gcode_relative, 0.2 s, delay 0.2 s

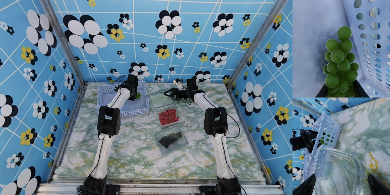R 591 -78 55, 23 89 -39, 38 -46 -81, 89. L 613 177 34, 54 -1 -84, 82 -21 53, 30. Camera -95 73 900, 62 0 -79, 1 -100 1

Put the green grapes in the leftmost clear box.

T1 G91 G1 X0.0 Y0.0 Z0.1 A0.0 B0.0 C0.0 S90.4
T2 G91 G1 X-0.2 Y-0.1 Z0.4 A0.2 B0.2 C0.0 S26.1
